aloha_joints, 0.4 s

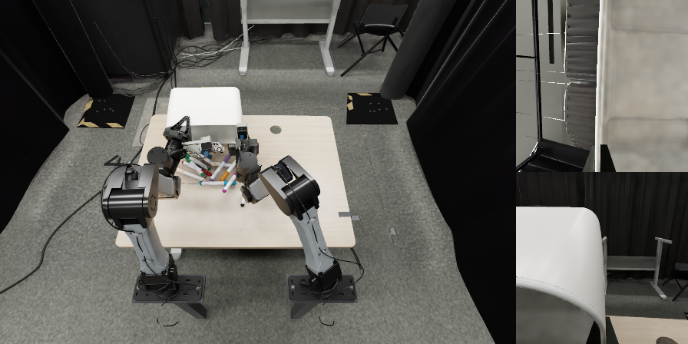R joints 36 127 60 80 32 -9, 490 16 173, 98 6 19, 5 -100 3, 3. L joints 2 107 40 85 19 87, 473 196 234, 92 -29 28, 28 -4 -96, 3. Camera -172 -25 902, 55 -1 -83, 0 -100 1
[0.043, 1.875, 0.697, 1.477, 0.335, 1.522, 0.03, 0.629, 2.219, 1.050, 1.394, 0.557, -0.150, 0.03]

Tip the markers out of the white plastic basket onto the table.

[0.056, 1.878, 0.744, 1.509, 0.380, 1.519, 0.00, 0.614, 2.211, 1.088, 1.442, 0.498, -0.209, 0.00]
